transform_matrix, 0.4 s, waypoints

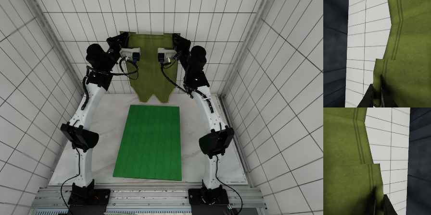R 553 -126 583, 84 38 37, -42 3 91, 11. L 567 97 583, 80 -47 38, 42 -2 -91, 11. Camera -108 -66 886, 63 0 -78, 0 -100 0
right matrix: -0.339 -0.415 0.844 0.553 0.923 0.027 0.384 -0.126 -0.182 0.909 0.374 0.583; gripper: 0.011
left matrix: -0.434 0.423 0.795 0.567 -0.882 -0.022 -0.470 0.097 -0.182 -0.906 0.383 0.583; gripper: 0.011

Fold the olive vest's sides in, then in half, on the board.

right matrix: -0.342 -0.414 0.844 0.555 0.921 0.027 0.387 -0.125 -0.183 0.910 0.372 0.580; gripper: 0.000
left matrix: -0.434 0.423 0.795 0.567 -0.882 -0.022 -0.470 0.097 -0.181 -0.906 0.383 0.583; gripper: 0.000
